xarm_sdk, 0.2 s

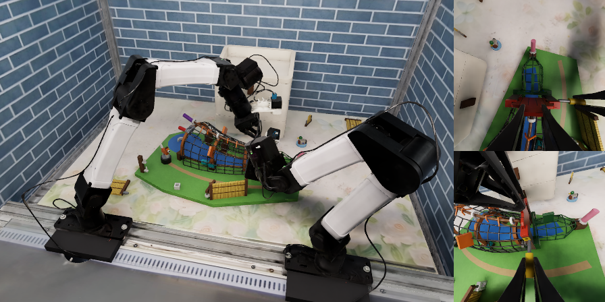R 249 -111 98, 84 23 -49, 13 -97 -22, 11. L 344 -87 141, 8 -49 -87, -99 -16 1, 26. Camera -467 -153 704, 77 15 -62, 20 -98 0
right.set_servo_cartesian([249.0, -110.7, 98.3, -155.8, -57.2, -13.0])
right.set_gripper_position(104)
left.set_servo_cartesian([344.4, -87.3, 141.4, 179.7, -29.4, -80.5])
left.set_gripper_position(240)

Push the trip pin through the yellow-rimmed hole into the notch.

right.set_servo_cartesian([254.2, -106.5, 99.0, -155.4, -57.1, -12.4])
right.set_gripper_position(0)
left.set_servo_cartesian([344.5, -87.3, 141.2, 179.6, -29.4, -80.5])
left.set_gripper_position(223)
